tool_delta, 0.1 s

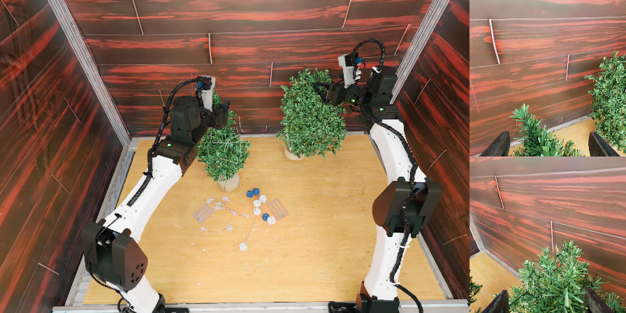R 273 478 722, -64 8 77, 77 6 64, 65. L -65 462 618, 36 7 93, 93 0 -36, 62. Camera 879, -2 76 65, 100 3 0

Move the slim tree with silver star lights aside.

R530485455487506495459 L545511496499506501459
